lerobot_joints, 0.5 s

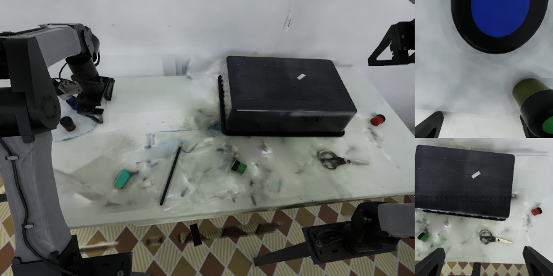R joints -13 77 100 -84 -6 -12, 280 -351 315, 49 1 -87, 1 -100 -1, 92. L joints 0 136 111 -64 -1 -81, 461 310 13, 1 2 -100, 98 -17 1, 92. Camera -27 80 567, 53 -13 -84, -14 -99 6
{"right_j1.pos": -12.8, "right_j2.pos": 76.6, "right_j3.pos": 99.5, "right_j4.pos": -83.7, "right_j5.pos": -6.0, "right_j6.pos": -11.7, "right_grip.pos": 100, "left_j1.pos": -0.4, "left_j2.pos": 135.8, "left_j3.pos": 111.3, "left_j4.pos": -64.3, "left_j5.pos": -0.6, "left_j6.pos": -81.0, "left_grip.pos": 100}

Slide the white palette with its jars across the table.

{"right_j1.pos": -12.8, "right_j2.pos": 76.6, "right_j3.pos": 99.5, "right_j4.pos": -83.7, "right_j5.pos": -6.0, "right_j6.pos": -11.7, "right_grip.pos": 100, "left_j1.pos": 3.3, "left_j2.pos": 135.7, "left_j3.pos": 111.3, "left_j4.pos": -64.1, "left_j5.pos": -2.3, "left_j6.pos": -76.5, "left_grip.pos": 100}
